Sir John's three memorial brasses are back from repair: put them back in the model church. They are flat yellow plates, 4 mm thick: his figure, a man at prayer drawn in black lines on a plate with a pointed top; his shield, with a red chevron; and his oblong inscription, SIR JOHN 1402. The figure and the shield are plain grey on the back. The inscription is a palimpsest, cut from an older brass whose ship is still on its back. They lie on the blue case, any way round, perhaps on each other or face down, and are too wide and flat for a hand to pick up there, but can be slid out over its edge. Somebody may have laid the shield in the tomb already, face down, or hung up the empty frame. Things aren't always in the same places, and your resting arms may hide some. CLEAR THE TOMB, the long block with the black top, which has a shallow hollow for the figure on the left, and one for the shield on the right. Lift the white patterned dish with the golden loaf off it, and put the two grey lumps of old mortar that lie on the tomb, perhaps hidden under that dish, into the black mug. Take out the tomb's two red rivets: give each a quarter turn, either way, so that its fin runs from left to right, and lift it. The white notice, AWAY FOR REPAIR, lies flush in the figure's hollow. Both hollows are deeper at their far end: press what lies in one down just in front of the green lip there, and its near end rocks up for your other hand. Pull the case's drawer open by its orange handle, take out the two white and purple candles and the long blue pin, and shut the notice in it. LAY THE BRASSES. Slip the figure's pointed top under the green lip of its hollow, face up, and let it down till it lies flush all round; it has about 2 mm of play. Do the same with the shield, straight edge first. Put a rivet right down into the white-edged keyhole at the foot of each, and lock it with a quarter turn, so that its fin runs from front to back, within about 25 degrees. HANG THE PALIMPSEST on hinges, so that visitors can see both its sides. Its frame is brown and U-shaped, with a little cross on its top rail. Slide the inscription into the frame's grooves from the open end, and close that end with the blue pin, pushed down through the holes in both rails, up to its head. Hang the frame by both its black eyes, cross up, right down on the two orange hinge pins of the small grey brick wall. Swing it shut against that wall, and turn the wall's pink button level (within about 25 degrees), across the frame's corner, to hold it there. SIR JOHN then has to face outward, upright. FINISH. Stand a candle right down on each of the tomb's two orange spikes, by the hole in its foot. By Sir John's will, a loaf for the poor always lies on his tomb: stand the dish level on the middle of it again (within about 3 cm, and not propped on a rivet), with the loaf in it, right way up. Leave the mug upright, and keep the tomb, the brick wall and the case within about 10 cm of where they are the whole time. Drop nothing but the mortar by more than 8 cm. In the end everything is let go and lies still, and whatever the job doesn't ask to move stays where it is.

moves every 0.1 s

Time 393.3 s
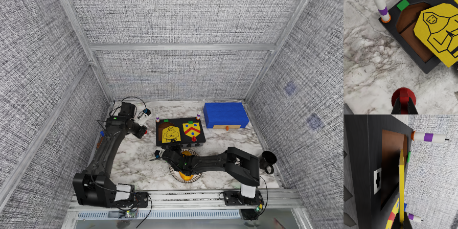C551 R501690356485533593490406532004 L463669359528587540581501441008

R479493511502500514497
R480491508502499513497
R483490506501498512497
R484489505501497512497
R484489505501497512497
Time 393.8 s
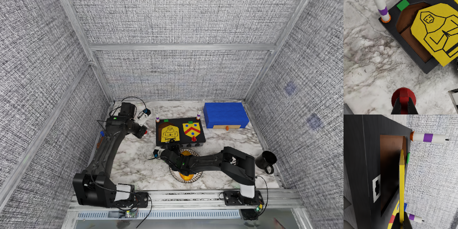C551 R500691357486531594492405531004 L463669359528587540581501441008

R484489505501497512497
R484489505501497512497
R485489504500497511497
R486488503500497510497
R489488501501498509497
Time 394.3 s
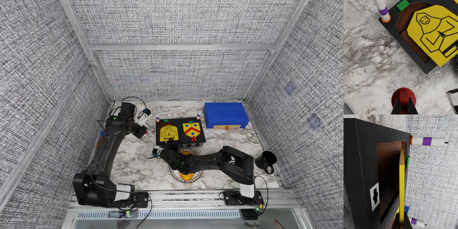C551 R498691358483532593496405532004 L463669359528587540581501441008

R491488500502499507497
R495489500502500506497
R497489501503501504497
R499489502503502504497
R500490502503502503497
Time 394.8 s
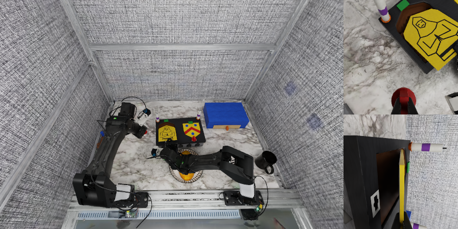C551 R496691358480533592498406533004 L463669359528587540581501441008

R502490502503503503497
R502490502503502502497
R502491502502502502497
R503492502502502501497
R502494501
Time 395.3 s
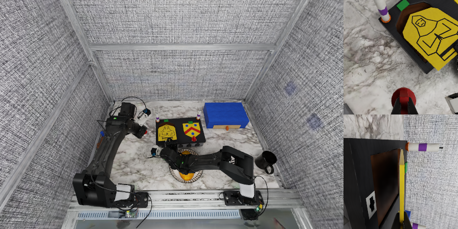C551 R496690359480531593500405532004 L463669359528587540581501441008

R502495500
R501496500
R501496500
R500497500
R500497500
R500497500
R499500501
R499504502
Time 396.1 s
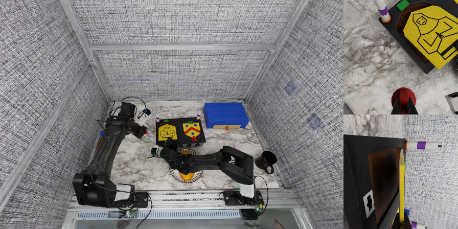C551 R496689359481530593500405531004 L463669359528587540581501441008

R498506504499499501497
R497510505
R498513507
R498515510499499500497
R498516509
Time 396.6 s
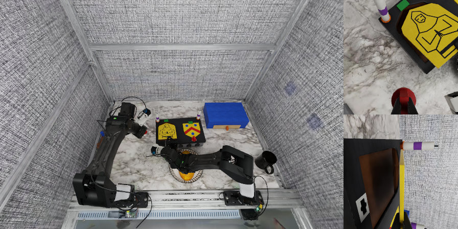C551 R496688360480529594503405530004 L463669359528587540581501441008

R497518509
R497518509
R497518508499498499497
R497519509501498498497
R497521508502498498497
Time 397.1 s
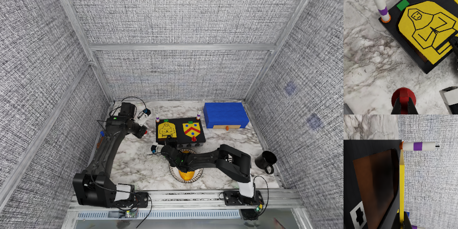C551 R495689363480527594503404528004 L463669359528587540581501441008

R498521506
R500519504
R502517502
R502517502
R502516502
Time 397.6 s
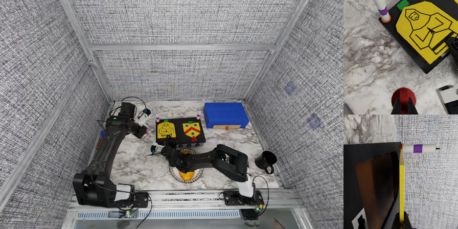C551 R494690363479524595504403525004 L463669359528587540581501441008

R502515502498499498497
R503515502497499497497
R503515502497499497497
R503512499497499497497
R504508495497500497497
R504506492496500497497
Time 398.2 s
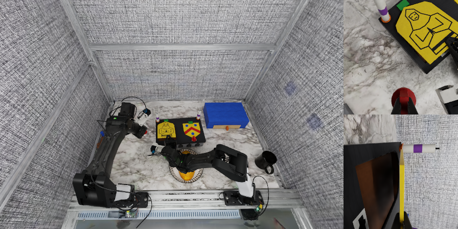C551 R494691363479524595504403525004 L463669359528587540581501441008

R504503489496499497497
R504502488495499497497
R505499489495499498497
R503498490495499499497
R502500492495499500497
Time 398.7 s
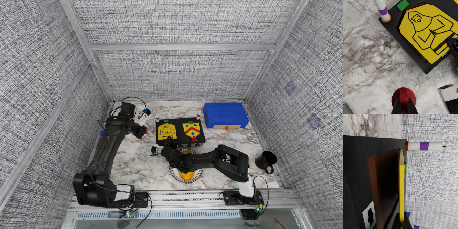C551 R496692362481528594501404529004 L463669359528587540581501441008

R502501493496499500497
R501499494496499500497
R501499494497499500497
R501499495497500500497
R501498495
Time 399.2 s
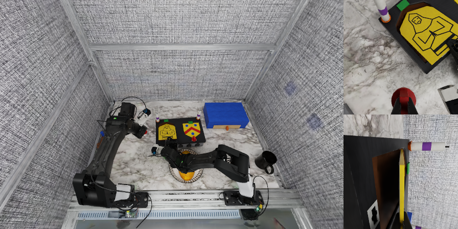C551 R496693362480530593501405530004 L463669359528587540581501441008

R501497495
R501498495
R501499497
hold
hold
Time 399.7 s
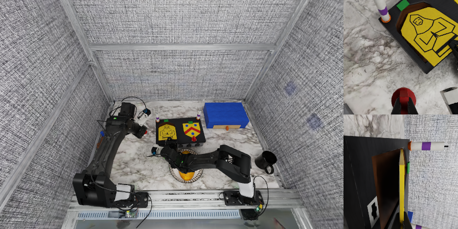C551 R496692361480531593501405532004 L463669359528587540581501441008

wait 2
R501502501
R500504503501500499497
R500506505
R499507506502499500497
R498508508
R497508509503499500497
R498511510504499499497
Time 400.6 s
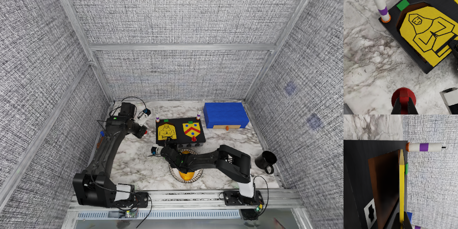C551 R495692361480530593502405531004 L463669359528587540581501441008

R498513512504499499497
R499512510504499499497
R499510508
R500509505
R500509504
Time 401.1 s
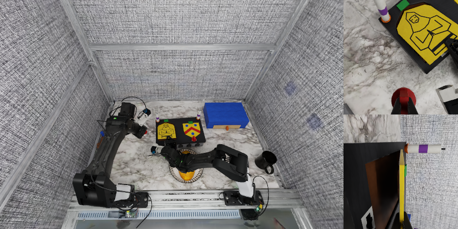C551 R494692363479527594502404528004 L463669359528587540581501441008

R501510504
R501511504
R501510504
R501507503
R500506501
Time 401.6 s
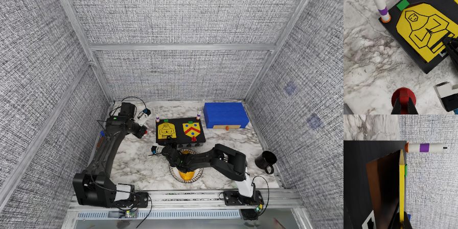C551 R495693364480525595502404526004 L463669359528587540581501441008

R500505499
R499504498
R499502498
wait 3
R499501501
R500501504
R499501503
R499501503
R499501503
R499501503
R499501503
